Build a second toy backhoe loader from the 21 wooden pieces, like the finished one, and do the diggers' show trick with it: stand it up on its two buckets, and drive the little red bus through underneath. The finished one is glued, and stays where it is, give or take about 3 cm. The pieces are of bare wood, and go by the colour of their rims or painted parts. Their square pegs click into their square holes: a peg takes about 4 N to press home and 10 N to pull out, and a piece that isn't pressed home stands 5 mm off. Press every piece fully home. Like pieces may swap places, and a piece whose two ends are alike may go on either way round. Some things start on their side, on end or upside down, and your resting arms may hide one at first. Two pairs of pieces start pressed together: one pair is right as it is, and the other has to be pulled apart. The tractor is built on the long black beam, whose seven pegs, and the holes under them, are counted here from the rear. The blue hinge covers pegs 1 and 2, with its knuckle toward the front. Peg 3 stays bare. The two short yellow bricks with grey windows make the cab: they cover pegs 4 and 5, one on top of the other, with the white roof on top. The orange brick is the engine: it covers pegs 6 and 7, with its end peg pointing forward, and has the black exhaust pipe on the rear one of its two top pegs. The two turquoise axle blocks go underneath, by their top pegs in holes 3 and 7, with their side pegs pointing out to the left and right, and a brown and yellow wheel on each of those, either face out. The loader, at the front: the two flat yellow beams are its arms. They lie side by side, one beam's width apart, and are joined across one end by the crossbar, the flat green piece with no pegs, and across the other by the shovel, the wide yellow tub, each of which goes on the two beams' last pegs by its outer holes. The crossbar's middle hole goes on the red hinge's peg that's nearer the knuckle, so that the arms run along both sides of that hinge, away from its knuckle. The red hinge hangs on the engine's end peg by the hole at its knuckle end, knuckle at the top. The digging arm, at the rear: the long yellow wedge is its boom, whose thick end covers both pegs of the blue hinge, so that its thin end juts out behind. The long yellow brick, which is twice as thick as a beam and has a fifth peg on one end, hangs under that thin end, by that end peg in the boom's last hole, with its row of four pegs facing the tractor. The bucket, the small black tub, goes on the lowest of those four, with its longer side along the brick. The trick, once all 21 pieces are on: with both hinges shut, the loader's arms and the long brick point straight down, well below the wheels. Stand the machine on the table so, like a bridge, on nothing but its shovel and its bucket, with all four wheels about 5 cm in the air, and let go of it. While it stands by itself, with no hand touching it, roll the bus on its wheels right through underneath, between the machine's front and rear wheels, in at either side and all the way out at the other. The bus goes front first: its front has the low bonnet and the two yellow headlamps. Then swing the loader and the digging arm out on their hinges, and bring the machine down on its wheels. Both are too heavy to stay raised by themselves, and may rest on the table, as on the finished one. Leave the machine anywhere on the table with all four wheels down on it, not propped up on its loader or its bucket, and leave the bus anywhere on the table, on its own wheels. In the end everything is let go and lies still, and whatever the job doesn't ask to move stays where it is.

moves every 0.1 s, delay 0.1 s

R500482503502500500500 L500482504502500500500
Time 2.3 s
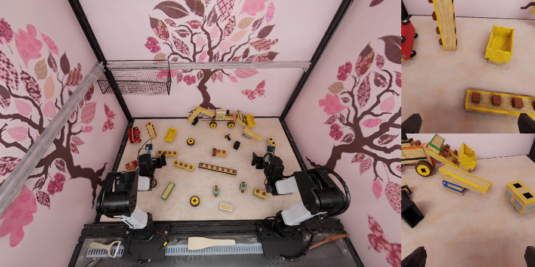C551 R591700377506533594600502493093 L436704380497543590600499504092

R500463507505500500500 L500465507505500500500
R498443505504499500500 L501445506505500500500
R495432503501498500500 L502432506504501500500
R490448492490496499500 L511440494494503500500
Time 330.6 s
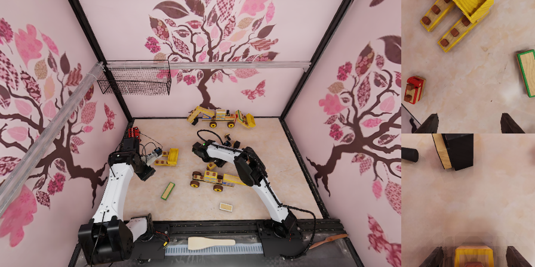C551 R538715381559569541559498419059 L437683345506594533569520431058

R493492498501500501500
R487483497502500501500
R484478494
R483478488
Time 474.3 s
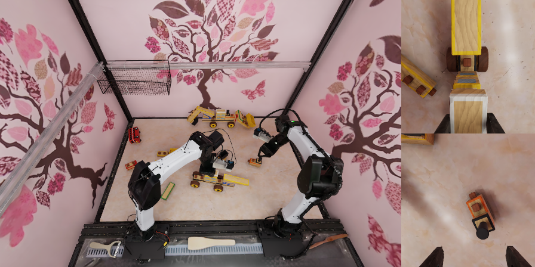C551 R584687371470595512564511576058 L516685340525597494479500402030

R496524502505471492500
R496527501504473492500
R496526500502479494500
R496525500500485496500
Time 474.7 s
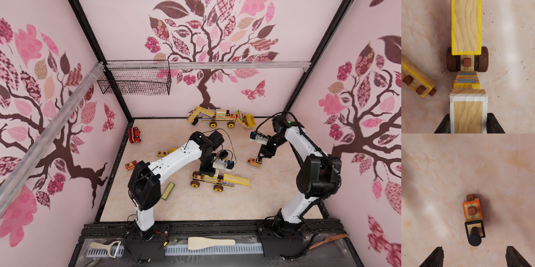C551 R584690371473595512546502589058 L516685340525597494479500402030

R496523500499490497500
R496524499498493497500
R495525498498495498500
R495525498498496498500
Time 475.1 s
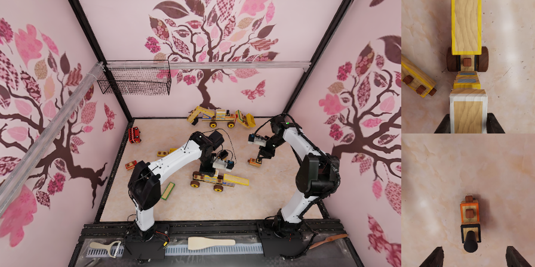C551 R583692372474596512538498593058 L516685340525597495479500402030

R496522498497497498500
R496518498497497498500
R497517498497498499500
R497516497497498499500
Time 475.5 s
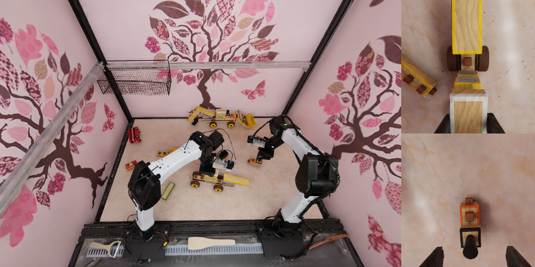C551 R583694372474596513536497593058 L516685340524597495479500402030

R497516497496498499500
R497516496496499499500
R498514496496499499500
R499509497
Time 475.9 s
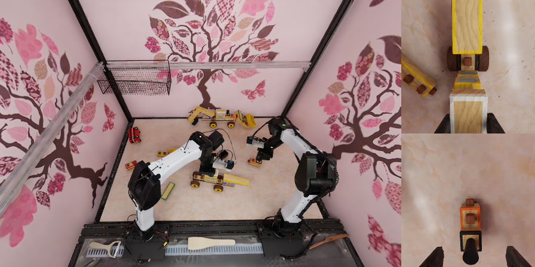C551 R582697372474596510535500594058 L516685340524597495479500402030

R500503500
hold
hold
hold
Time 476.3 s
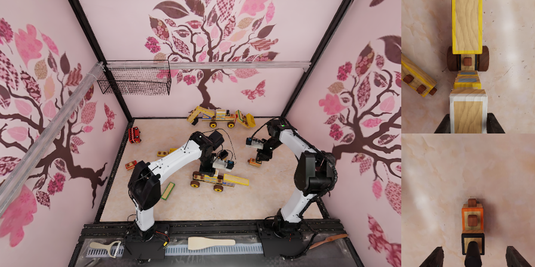C551 R582698372475596509534500594058 L516685340524597495479500402030

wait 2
L499501500
hold
L498502500500499500490
L499502500
hold
L501499502
L501499502
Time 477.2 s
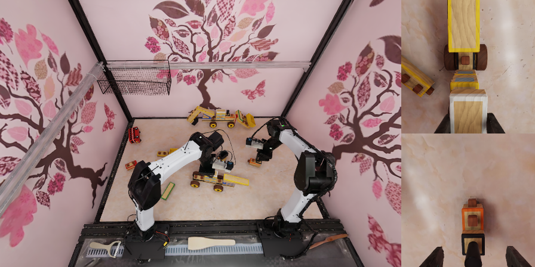C551 R582698372475596509534500594058 L516686340523597494479499402030

L501499502
hold
hold
hold
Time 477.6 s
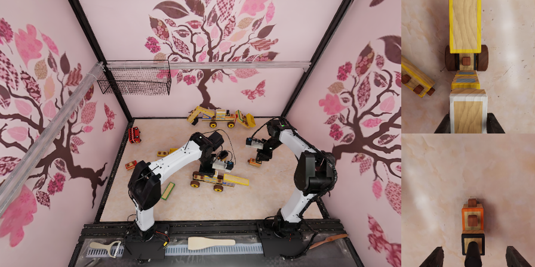C551 R582698372475596509534500594058 L516686340524597494479499402030

L500500501
hold
hold
L499500499
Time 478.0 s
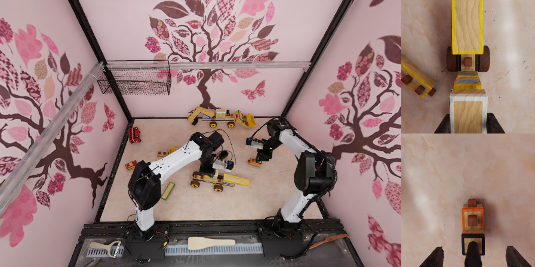C551 R582698372475596509534500594058 L516686340524597495480500402030

L499501499
hold
L499501499
L499502499
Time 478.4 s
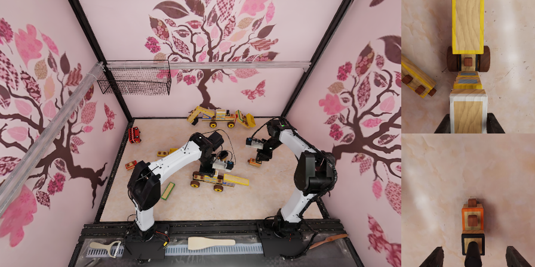C551 R582698372475596509534500594058 L516686340525597495480500402030

L499502499
L499502499
hold
L500501499
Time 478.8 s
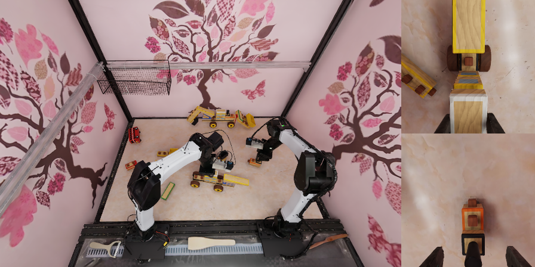C551 R582698372475596509534500594058 L516687341524597496480500402030

L500502499
L500503499
L498509499498500501490
L496516498497500503490
L493519496496500505490
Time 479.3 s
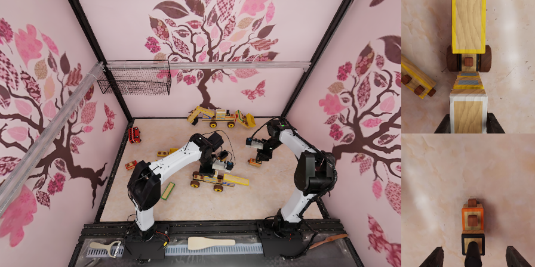C551 R582698372475596509534500594058 L516687341525597496480501402030

L490523495495500507490
L490523495495500508490
L491522495495500508490
L490521495495500508490
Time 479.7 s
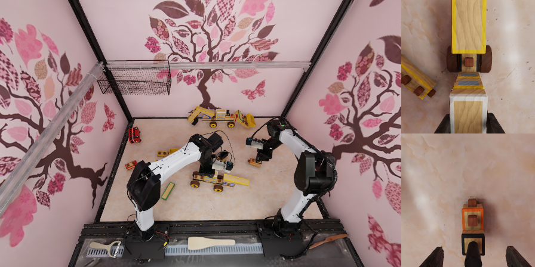C551 R582698372475596509534500594058 L516688341525597496480501402030

L490521495495500508490
L491521495495500508490
L490521495495500508490
L491520495495500508490
L491520495495500508490
L491520495495500507490
L491520495495500507490
L491518495495500507490
L492517495496500507490
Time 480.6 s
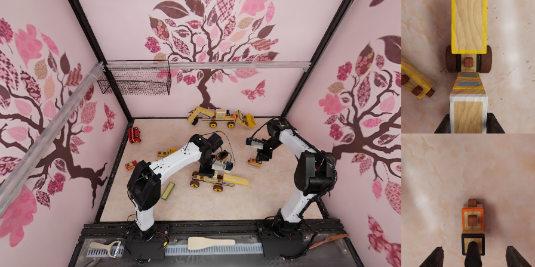C551 R582698372475596509534500594058 L516689341524597495481500402030

L498507498498501502490
L504496501501501498490
L504494501
L503492500500501499490
L503492500
L503492500
L503492500
L503492500
L503493500
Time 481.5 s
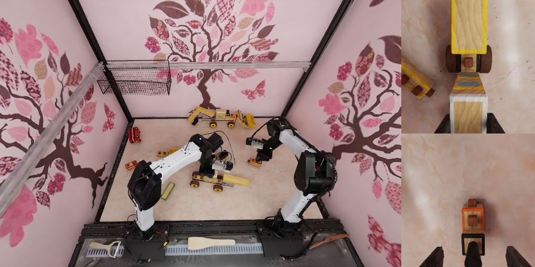C551 R582698372475596509534500594058 L516689341524597495481499402030

L503493500
L503493500
L503493500
L504494501501500497490
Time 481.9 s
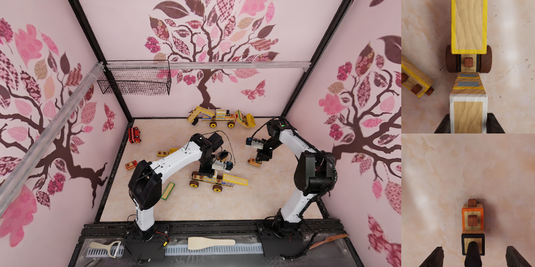C551 R582698372475596509534500594058 L515688340522597494481499402030

L505494502501500497490
L505495502501500496490
L505495502501500496490
L506495503502500496490
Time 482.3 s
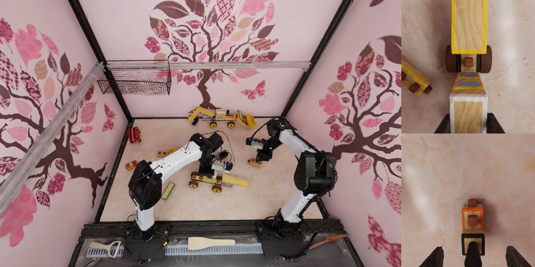C551 R582698372475596509534500594058 L515688340521597494481498402030

L506495502502501496490
R498504500 L505497502502501496490
R497508500 L504500502502500496490
R495517501 L504500501502500497529
R494526500 L503500501502500497529
R493534498 L501500500501500498521
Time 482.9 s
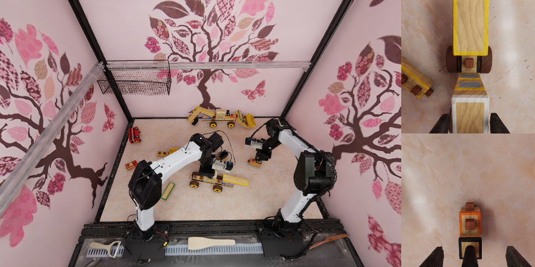C551 R581700373475596511533498594058 L516688341524597494480499402057

R493536499 L498500500
R494533501 L495496500501499501500
R495529502 L494492501501499503500
R497524501 L493489501500499503500
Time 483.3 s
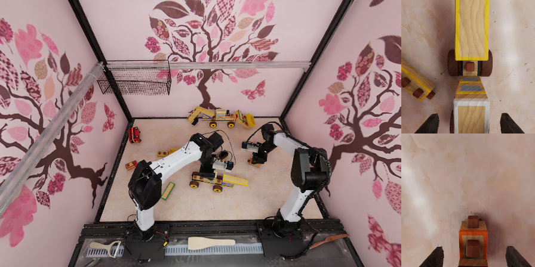C551 R578710373475596509533500594058 L517688340525597494480499402058

R498519500 L493486502501499503500
R499514498 L491489501500499503500
R500512497 L489492500500499504500
R500511495 L490494501500499504500
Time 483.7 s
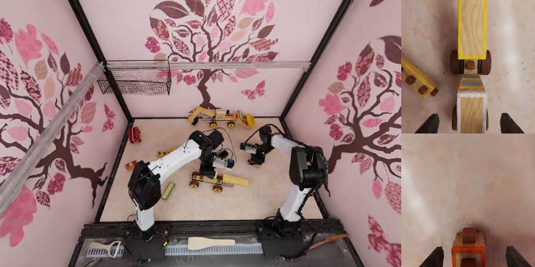C551 R577713375474596511533498594058 L516683340525597494480499402058

R501510494 L490493502500499503500
R501510493 L491492502501499503500
R501509492 L490493502500499503500
R501510492 L492495502501500503500
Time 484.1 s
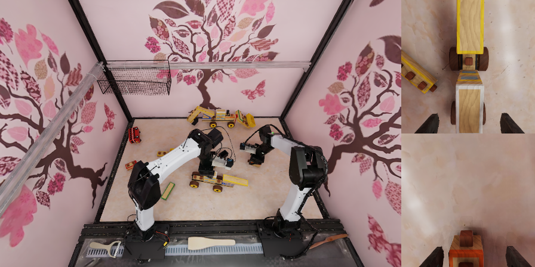C551 R577713375474596511533498594058 L515681340525597493481498402058

R501510492 L493497502
R501508494 L494499502
R501505496 L494499502
R501505496 L494499503
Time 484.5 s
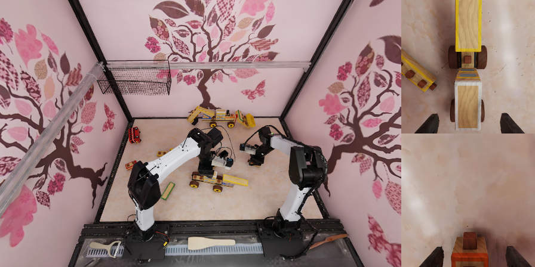C551 R577715374474596510534499594058 L515681340524597493480498402058

R501506495 L495499503
R501506495 L496499503
R501505496 L497499502
R500502498499500500460 L498500502
